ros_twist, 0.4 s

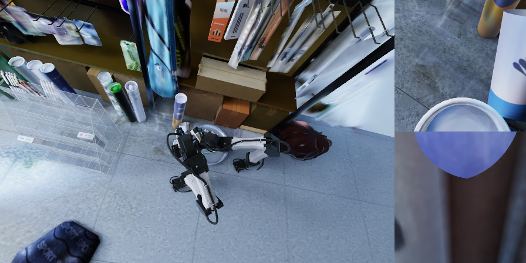R 195 179 185, 35 77 -53, 55 -63 -55, 64. L 165 254 332, 64 7 -77, 11 -99 0, 66. Camera -112 366 1193, 35 -24 -91, -29 -95 14

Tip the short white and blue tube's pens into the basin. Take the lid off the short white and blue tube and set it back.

right_twist: {linear: {x: 0.063, y: 0.087, z: -0.033}, angular: {x: 0.02, y: -0.71, z: -0.02}}
right_gripper: {position: 0.045}
left_twist: {linear: {x: 0.000, y: 0.005, z: 0.009}, angular: {x: -0.01, y: 0.05, z: 0.01}}
left_gripper: {position: 0.061}
